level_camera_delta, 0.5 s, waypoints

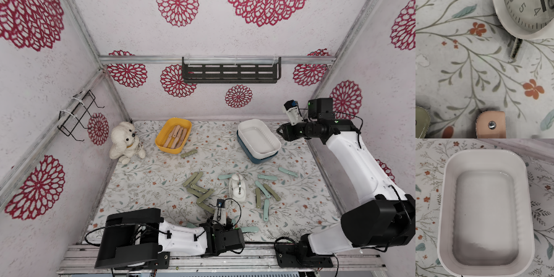R 323 521 484, -25 71 65, 93 0 36, 35. L 70 768 193, 26 73 63, 96 -15 -22, 37. Camera 792, 0 77 64, 100 -1 0

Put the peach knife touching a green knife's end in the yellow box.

R500500500500500500501 L503507500499502501501
